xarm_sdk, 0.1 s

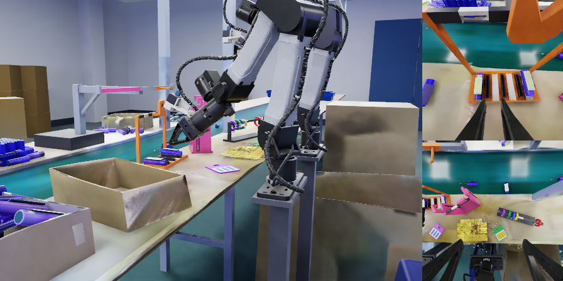R 272 -264 303, 45 1 -89, 1 -100 -1, 93. L 332 133 73, 79 7 -61, 8 -100 -1, 26. Camera -165 1025 258, 39 -90 -18, -92 -39 0
right.set_servo_cartesian([271.6, -264.2, 303.3, -179.3, -27.0, 0.0])
right.set_gripper_position(850)
left.set_servo_cartesian([331.6, 133.4, 73.3, -179.3, -52.1, 4.0])
left.set_gripper_position(238)

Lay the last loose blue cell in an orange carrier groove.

left.set_servo_cartesian([344.5, 197.3, 97.6, -181.3, -65.4, 0.5])
left.set_gripper_position(235)
